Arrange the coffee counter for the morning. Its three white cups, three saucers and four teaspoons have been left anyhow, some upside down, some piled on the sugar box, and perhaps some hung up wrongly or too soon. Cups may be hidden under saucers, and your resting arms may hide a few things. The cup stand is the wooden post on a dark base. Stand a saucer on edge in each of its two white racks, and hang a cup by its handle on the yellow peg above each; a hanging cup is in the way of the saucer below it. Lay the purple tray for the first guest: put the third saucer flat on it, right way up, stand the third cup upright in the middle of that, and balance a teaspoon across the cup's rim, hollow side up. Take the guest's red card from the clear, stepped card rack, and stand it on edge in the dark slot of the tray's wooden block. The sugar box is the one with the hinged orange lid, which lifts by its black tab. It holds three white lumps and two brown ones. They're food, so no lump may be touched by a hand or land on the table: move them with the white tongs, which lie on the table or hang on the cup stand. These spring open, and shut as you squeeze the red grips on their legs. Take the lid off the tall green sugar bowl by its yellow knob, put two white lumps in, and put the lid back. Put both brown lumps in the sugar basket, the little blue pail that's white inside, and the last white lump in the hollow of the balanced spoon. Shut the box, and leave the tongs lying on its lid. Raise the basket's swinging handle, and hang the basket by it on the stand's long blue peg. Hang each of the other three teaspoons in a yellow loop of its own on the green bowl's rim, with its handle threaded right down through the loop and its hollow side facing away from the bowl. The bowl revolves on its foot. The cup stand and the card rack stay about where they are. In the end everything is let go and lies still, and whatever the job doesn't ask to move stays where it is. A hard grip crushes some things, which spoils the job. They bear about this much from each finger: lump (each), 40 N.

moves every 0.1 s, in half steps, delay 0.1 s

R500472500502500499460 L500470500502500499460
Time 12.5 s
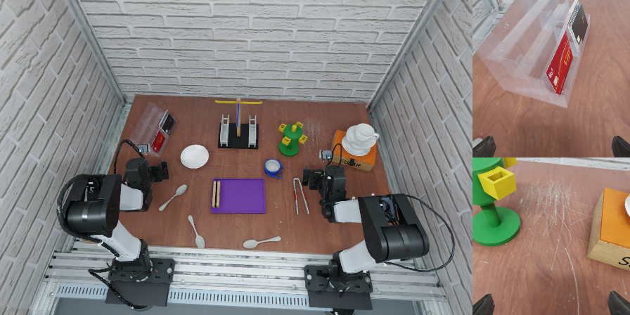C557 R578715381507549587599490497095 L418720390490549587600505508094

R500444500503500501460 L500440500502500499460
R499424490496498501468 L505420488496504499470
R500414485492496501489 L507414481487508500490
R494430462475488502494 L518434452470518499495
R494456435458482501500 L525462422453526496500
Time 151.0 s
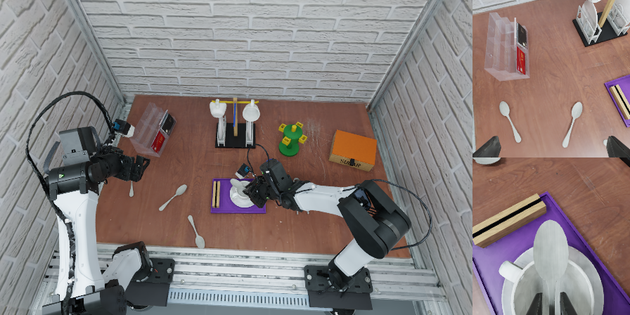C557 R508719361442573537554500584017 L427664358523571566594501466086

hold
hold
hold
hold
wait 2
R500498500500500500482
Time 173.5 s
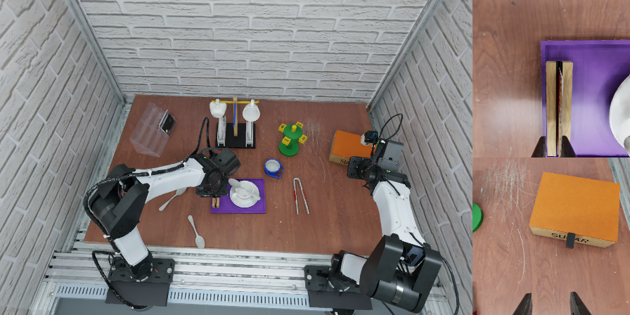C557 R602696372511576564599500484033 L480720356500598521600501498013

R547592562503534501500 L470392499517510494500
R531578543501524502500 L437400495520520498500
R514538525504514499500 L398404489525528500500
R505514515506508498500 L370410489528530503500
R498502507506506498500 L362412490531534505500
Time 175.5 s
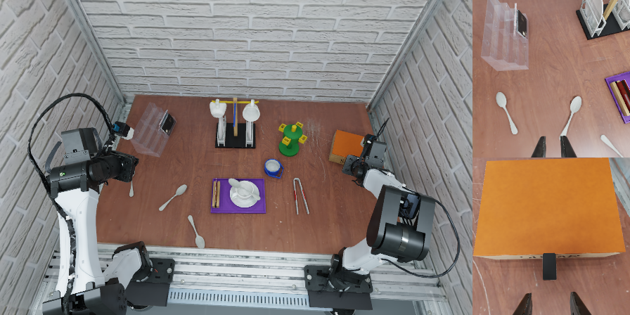C557 R610713381522577560594500465033 L427667357522574563595498469013

L506470504513506500500
L506482504508504499500
L501490502
L499492503
L497494503
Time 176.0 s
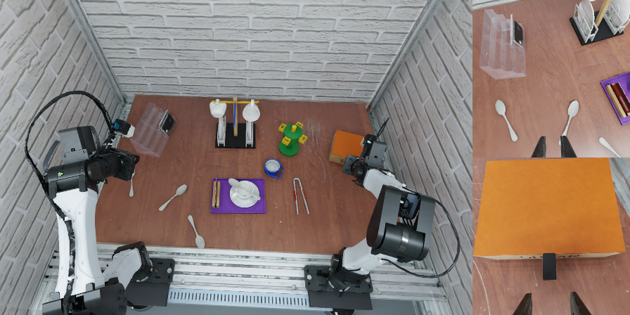C557 R610713381522577560594500465033 L428664357525572565594499465013

L497494503
L497496503
L497498503
hold
hold
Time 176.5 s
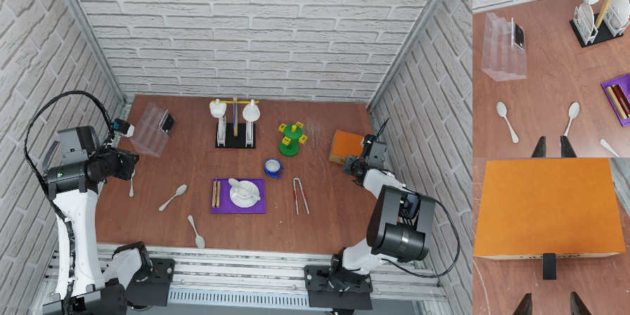C557 R610713381522577560594500465033 L428664358525571566594500465013

hold
hold
R502514512
R505524522
R507528527
R510520530
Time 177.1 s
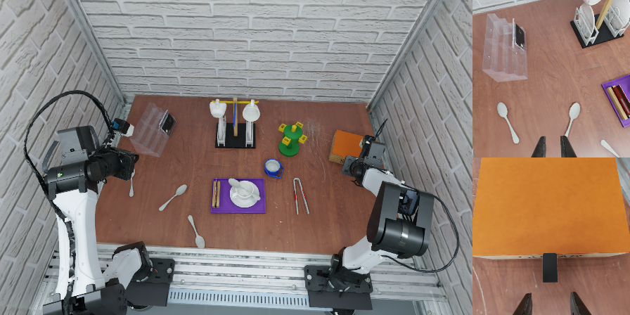C557 R610717382522579558594500466033 L428663358525571566594500465013

R511504534506498498500
R512494536508498498500
R512490536510498497500
R512486536510498497500
R512488536510500497500
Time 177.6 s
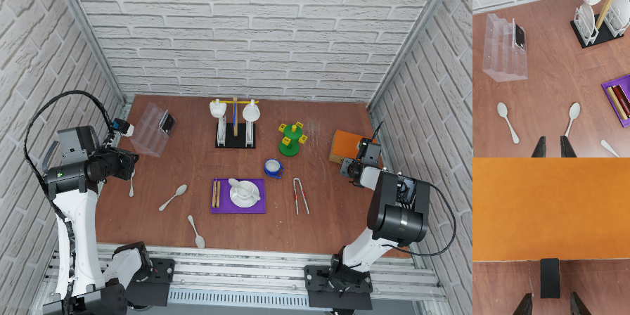C557 R611722384521580556594499466033 L428663358525571566594500465013

R512490536510500497500
R510486532510500497500
R509482529508500498500
R509478527510500497500
R508478525508500498500
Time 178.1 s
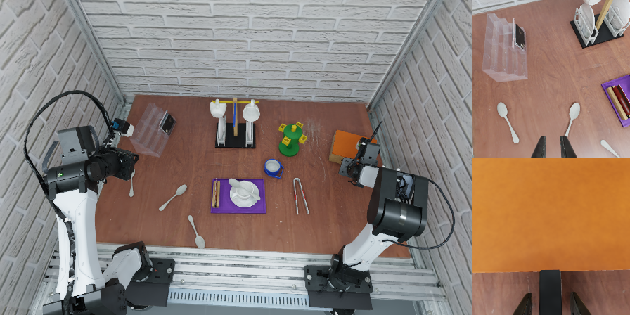C557 R611724385521580557594499466033 L428663358525571566594500465013

R507480523508500498500
R507482521506498498500
R506484517
R504490511
R501496504
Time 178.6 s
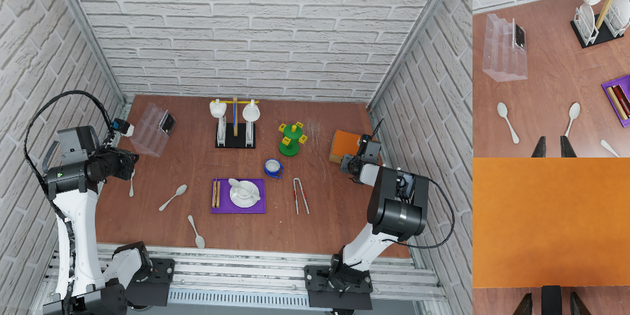C557 R612722388522578559594499466033 L428663358525571566594500465013

R500500500500500500495
R500500500500500500495
R500500500500500500495
R500500500500500500495
R500500500500500500495
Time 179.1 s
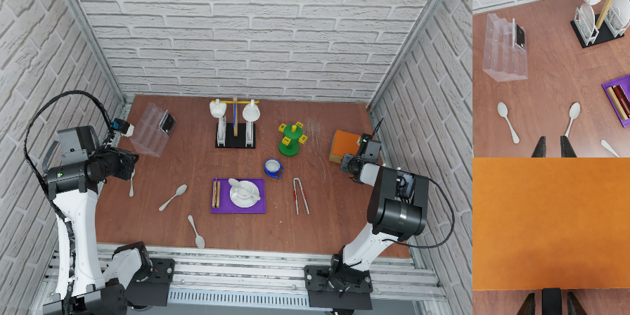C557 R612722388522578559594499466027 L428663358525571566594500465013

R500500500500500500495
R500500500500500500495
R500500500500500500495
R500500500500500500495
R500500500500500500495
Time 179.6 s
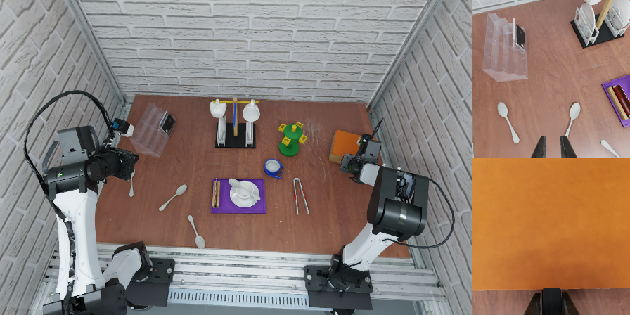C557 R612722388522578559594499466019 L428663358525571566594500465014

R500500500500500500495
R500500500500500500495
R500500500501500502495
R500500500501500502495
R500500500501500502495
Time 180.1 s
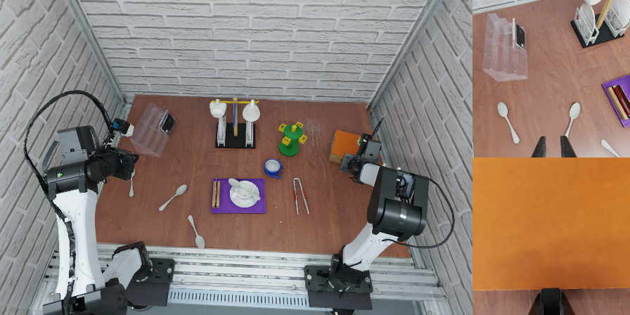C557 R612722388522578559594499466014 L428663358525571566594500465014

R500500500500500500509
hold
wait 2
R501476502502500499500
R501452504
R502432506
